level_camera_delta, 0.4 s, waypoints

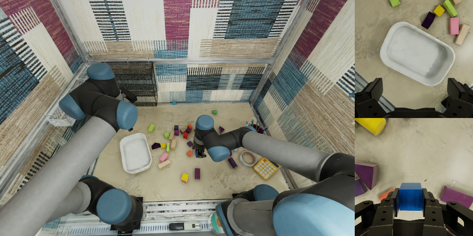R 118 793 390, 0 100 0, 26 0 -97, 27. L -253 570 428, 1 100 -1, 76 -1 -65, 85. Camera 877, 0 77 63, 100 0 0

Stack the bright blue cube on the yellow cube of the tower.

R429476394500415500483
